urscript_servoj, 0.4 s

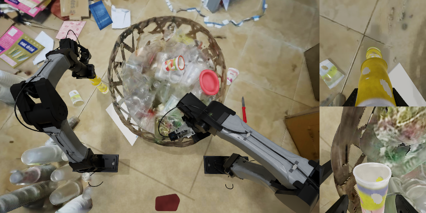R joints 47 82 64 -71 -3 -69, 158 -130 313, -3 4 -100, 90 43 -1, 63. L joints 11 127 95 -49 2 10, 449 388 208, 16 -1 -99, 0 -100 1, 42. Camera 82 2 964, 25 1 -97, 1 -100 -1
servoj([0.8210, 1.4399, 1.1209, -1.2443, -0.0504, -1.1968]) # right
rq_move(82) # right
servoj([0.1850, 2.2101, 1.6524, -0.8562, 0.0397, 0.1826]) # left
rq_move(138) # left

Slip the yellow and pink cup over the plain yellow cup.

rq_move(83) # right
servoj([0.1852, 2.2379, 1.6393, -0.8544, 0.0424, 0.1825]) # left
rq_move(143) # left
